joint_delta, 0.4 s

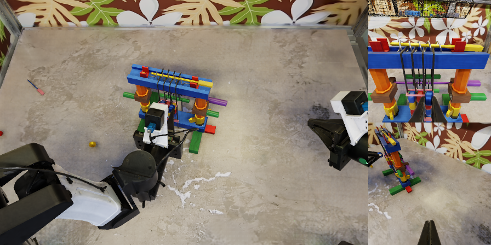R joints -23 54 32 -21 -56 -38, 277 -265 185, 69 60 -41, 66 -75 0, 0. L joints -55 105 28 75 -40 -1, 323 37 151, 97 -26 -3, -26 -97 1, 9. Camera -6 -5 720, 48 1 -88, 1 -100 -1

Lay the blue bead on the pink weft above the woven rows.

L506506506498505500491
